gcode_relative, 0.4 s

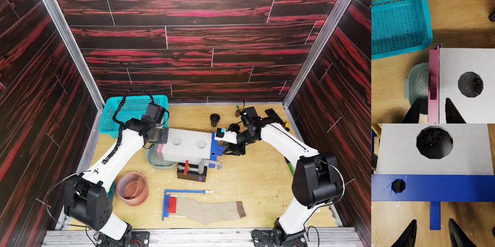R 341 -121 130, 8 57 -82, 99 -16 -1, 40. L 372 170 193, 52 -8 -85, -15 -99 0, 34. Camera -117 52 882, 63 0 -78, -1 -100 -1

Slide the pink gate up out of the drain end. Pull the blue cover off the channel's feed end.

T1 G91 G1 X-4.2 Y7.8 Z-15.2 A-0.2 B0.8 C0.3 S40.3
T2 G91 G1 X4.7 Y2.1 Z-19.9 A0.3 B1.5 C0.3 S34.2
